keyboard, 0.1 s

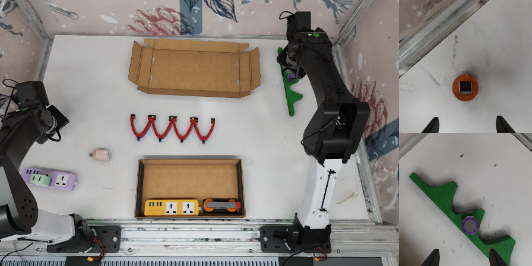R 335 739 550, 31 87 39, 73 5 -68, 49. L -450 782 341, -38 87 31, 66 2 75, 55. Camera 847, 2 92 38, 100 -2 0

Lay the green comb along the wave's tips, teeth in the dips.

R> w1
